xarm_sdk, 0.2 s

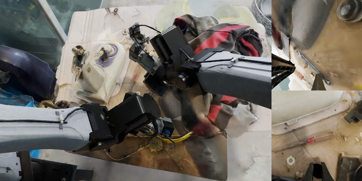R 320 38 27, 26 49 -83, 88 -47 0, 15. L 238 51 14, 62 -19 -76, -72 25 -65, 0. Camera 53 -3 559, 38 13 -92, 16 -98 -8
right.set_servo_cartesian([319.6, 38.2, 26.7, 179.8, -33.4, 62.3])
right.set_gripper_position(137)
left.set_servo_cartesian([238.3, 50.9, 14.4, -139.6, 0.8, -108.2])
left.set_gripper_position(0)

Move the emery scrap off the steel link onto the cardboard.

right.set_servo_cartesian([326.9, 50.0, 30.3, 179.9, -36.9, 61.1])
right.set_gripper_position(72)
